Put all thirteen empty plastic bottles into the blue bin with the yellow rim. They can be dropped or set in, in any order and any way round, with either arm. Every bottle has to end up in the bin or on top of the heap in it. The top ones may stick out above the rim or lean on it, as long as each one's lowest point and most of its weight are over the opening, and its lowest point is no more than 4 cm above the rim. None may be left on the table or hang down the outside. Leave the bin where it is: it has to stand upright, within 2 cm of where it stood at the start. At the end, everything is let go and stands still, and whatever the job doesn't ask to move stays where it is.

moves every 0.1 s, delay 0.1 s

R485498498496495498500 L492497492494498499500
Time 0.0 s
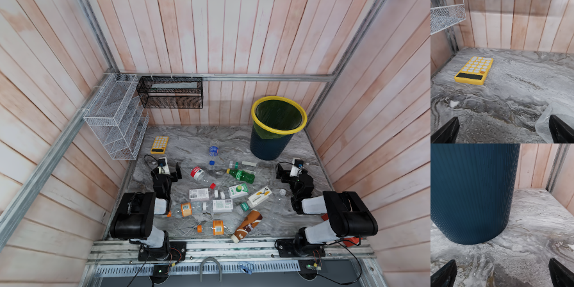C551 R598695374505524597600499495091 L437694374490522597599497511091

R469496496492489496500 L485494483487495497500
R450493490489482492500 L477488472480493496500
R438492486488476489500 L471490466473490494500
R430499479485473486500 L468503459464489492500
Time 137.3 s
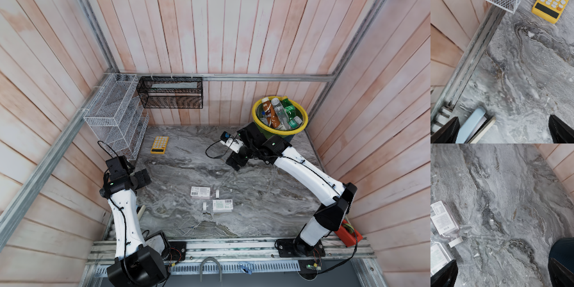C551 R516659362460582541550482585090 L409676339476585547588499547090

R453570457482477480500
R455562457482477481500
R459560457482477481500
R468555459482479480500
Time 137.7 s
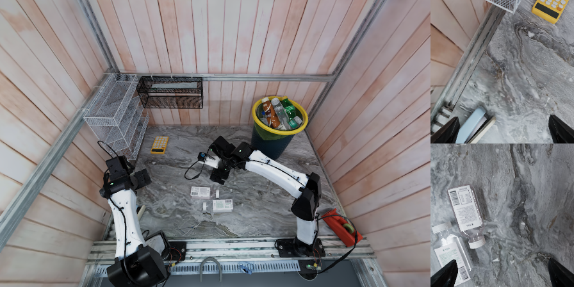C551 R497678353468592522527487596090 L409676339476585547588499547090

R477552460482480480500
R493538468485486483500
R507527474488491486500
R516518479490495489500
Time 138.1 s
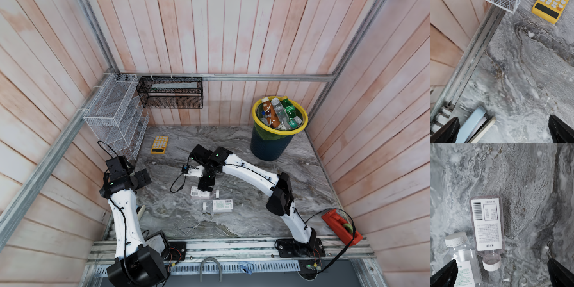C551 R485689346475597509509494599090 L409676339476585547588499547090

R514513483492497491500
R512512484492497492500
R511512485493497493500
R509512487493498494500
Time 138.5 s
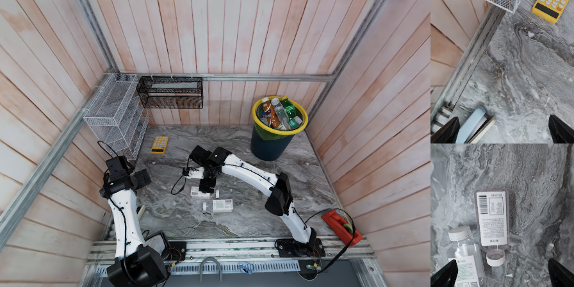C551 R487689344479598505507496600090 L409676339476585547588499547090

R507512490495499494500
R505512492496499495500
R503508495498499497500
R501502498
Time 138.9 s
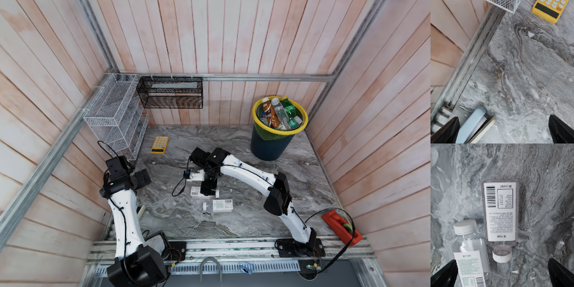C551 R489692342483599500506501600090 L409676339476585547588499547090

hold
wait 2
R491515500500500500495
R482531500500500500495
R478544500
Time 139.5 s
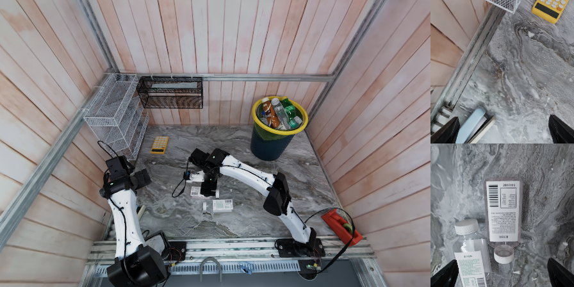C551 R488693341484599500505501600087 L409676339476585547588499547090

R479554501
R484549502
R485537506502503503500
R486525507502503504500
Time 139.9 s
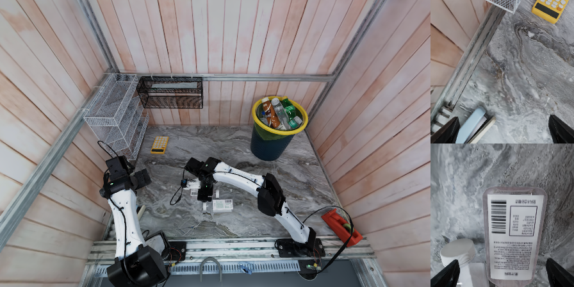C551 R485709339487599497503503600086 L409676339476585547588499547090

R487520507502503504500
R490518505502502502500
R493519503
R495514502500502501460
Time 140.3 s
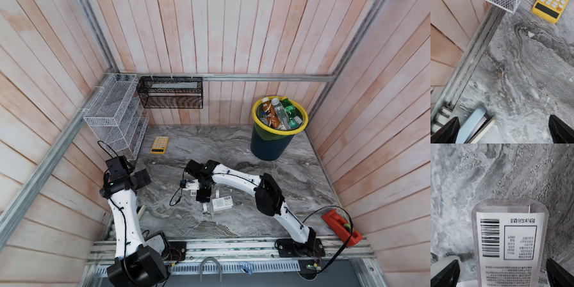C551 R482713341484599499503501600086 L409676339476585547588499547090

R496510502501503501460
R497507502501503501460
R497506502501503501460
R497505502501502501460
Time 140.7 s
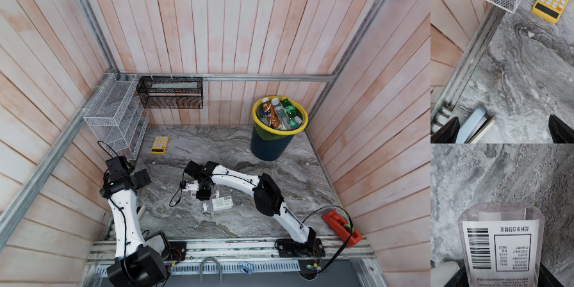C551 R482714341484599499503501600058 L409676339476585547588499547090

R497505502501502500460
R498494502
R499483502
R501461502501503501490
R503441503
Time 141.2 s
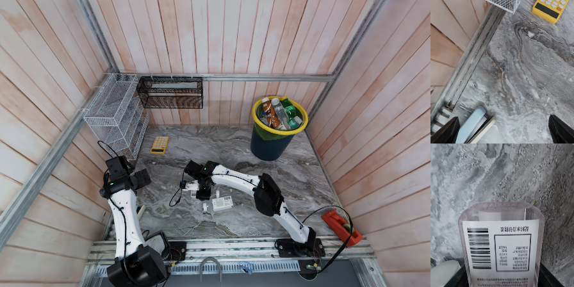C551 R482713341484599499503501600058 L409676339476585547588499547090

R514428511503507504490
R527424518505512507490
R542424527506517510490
R548414538510522514490
